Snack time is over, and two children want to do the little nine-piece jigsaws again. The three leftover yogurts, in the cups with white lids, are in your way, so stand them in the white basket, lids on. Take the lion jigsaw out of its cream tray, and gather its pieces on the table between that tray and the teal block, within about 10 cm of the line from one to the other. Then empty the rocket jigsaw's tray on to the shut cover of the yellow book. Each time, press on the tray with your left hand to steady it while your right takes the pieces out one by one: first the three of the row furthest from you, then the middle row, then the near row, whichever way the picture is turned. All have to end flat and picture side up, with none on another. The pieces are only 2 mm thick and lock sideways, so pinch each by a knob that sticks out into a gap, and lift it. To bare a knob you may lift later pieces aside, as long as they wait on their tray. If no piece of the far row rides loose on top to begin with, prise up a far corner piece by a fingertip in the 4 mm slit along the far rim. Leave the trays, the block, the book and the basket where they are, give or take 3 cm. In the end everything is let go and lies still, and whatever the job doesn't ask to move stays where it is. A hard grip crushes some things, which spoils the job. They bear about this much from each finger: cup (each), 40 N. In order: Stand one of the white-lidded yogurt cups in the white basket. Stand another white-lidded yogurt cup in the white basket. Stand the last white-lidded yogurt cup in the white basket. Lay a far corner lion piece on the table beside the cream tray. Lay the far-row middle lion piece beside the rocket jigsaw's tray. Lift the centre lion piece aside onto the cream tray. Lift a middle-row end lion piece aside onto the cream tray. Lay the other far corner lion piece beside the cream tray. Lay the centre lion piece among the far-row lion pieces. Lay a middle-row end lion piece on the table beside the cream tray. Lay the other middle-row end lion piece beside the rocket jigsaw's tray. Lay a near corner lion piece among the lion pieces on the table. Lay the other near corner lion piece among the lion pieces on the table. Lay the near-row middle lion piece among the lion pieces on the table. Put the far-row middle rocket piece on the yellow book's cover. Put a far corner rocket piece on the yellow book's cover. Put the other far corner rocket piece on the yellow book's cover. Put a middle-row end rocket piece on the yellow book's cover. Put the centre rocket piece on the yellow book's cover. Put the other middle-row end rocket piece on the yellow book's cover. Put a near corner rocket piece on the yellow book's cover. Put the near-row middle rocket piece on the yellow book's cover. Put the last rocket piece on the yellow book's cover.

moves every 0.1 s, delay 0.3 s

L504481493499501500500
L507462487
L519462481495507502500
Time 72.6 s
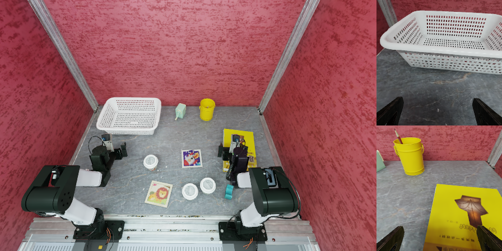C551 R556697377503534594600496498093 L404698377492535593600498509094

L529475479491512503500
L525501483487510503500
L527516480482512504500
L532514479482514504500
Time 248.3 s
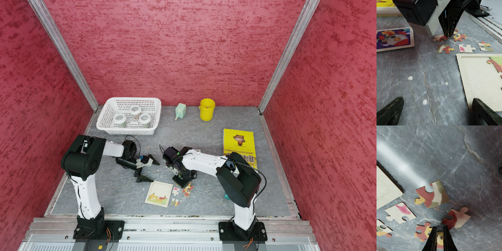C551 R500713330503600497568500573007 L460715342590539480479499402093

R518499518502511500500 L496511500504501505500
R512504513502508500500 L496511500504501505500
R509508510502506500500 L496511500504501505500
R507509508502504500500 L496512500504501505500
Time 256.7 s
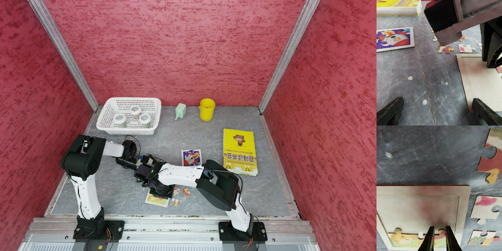C551 R471715315498600499599502483011 L460715342590539480479499402093

R505503498499500498495 L496511500504501505500
R505503498499500498495 L496511500504501505500
R504499499499500498505 L496511500504501505500
R504496499 L496511500504501505500
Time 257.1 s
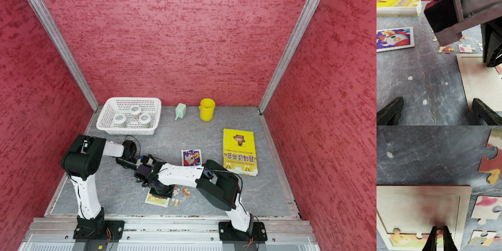C551 R472715315499600499599501483007 L460715342590539480479499402093

R503488499 L496511500504501505500
R503481499 L496511500504501505500
R503482499 L496511500504501505500
R502482499 L496511500504501505500
R501484499 L497511500504501505500
R498484500 L497511500504501505500
R496484500501500503500 L496511500504501505500
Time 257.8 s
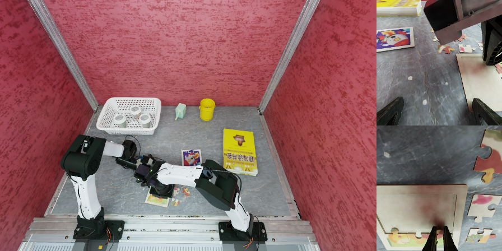C551 R473715315503600498599497483007 L460715342590539480479498402093

R495484501501500504500 L496511500504501505500
R494485501501500504500 L496511500504501505500
R493486502501500505500 L496511500504501505500
R493487502501500505500 L496511500504501505500
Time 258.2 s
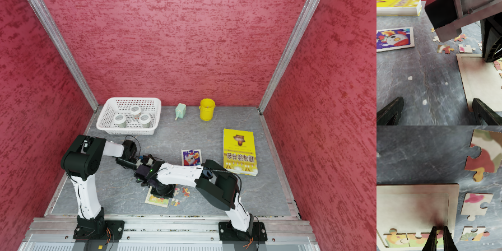C551 R474714314505600497598495483007 L460715342590539480479498402093

R495490502501500504500 L496511500504501505500
R496494502 L497511500504501505500
R498498501 L497511500504501505500
L496511500504501505500
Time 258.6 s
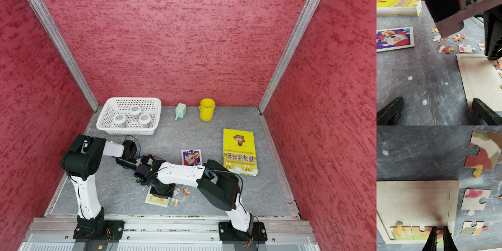C551 R473711314502600498599498483007 L460715342590539480479498402093

L496511500504501505500
L496511500504501505500
R514501497 L496511500504501505500
R529501493 L496511500504501505500
R535501492 L496511500504501505500
R537501491500501499500 L497511500504501505500
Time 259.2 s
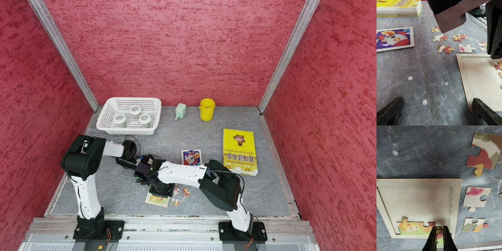C551 R473710314501600498599499484007 L460715342590539480479498402093

R537503494 L497511500504501505500
R536506494 L496511500504501505500
R535510494 L496511500504501505500
R530512495 L496511500504501505500
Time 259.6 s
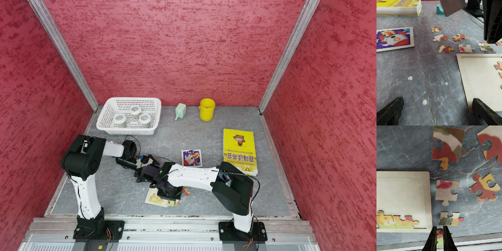C551 R485709310501600498599499484007 L460715342590539480479498402093

R528515495 L497511500504501505500
R521512497 L496511500504501505500
R512514500 L496511500504501505500
R506517502 L496511500504501505500
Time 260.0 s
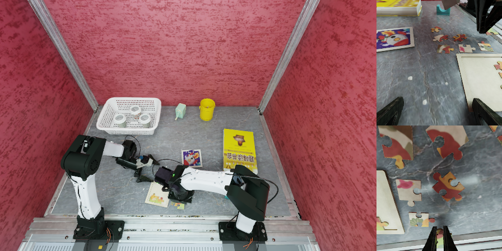C551 R496711308502600497599498483007 L460715342590539480479498402093

R504516502 L497511500504501505500
R503512501 L496511500504501505500
R503510501 L496511500504501505500
R504509501 L496511500504501505500
